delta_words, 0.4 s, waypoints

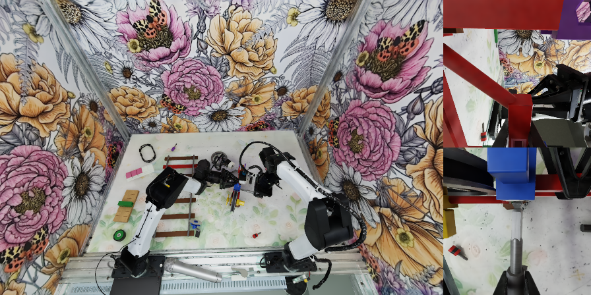R 154 763 360, -31 95 -6, 23 13 96, 16. L 79 783 424, 97 0 -24, 0 -100 0, 16. Camera 885, 0 77 63, 100 0 0

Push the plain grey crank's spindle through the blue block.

R right 4 up 1 near 1 ccw 1 close 16 L down 3 tipnear 2 tipleft 1 close 16
